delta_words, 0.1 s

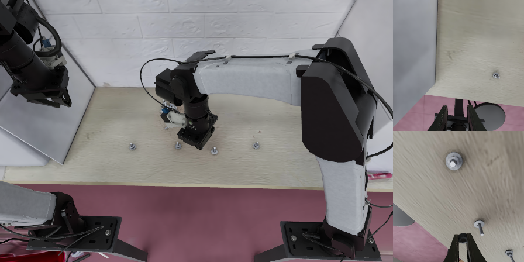R 2 493 310, 6 100 -4, 51 1 86, 11. L -343 364 356, -2 99 15, 99 0 12, 25. Camera 556, -1 81 59, 100 2 0

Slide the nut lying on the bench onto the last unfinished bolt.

R right 30 up 40 away 12 tipaway 2 cw 11 tipleft 5 close 4 L right 0 tipaway 0 open 1
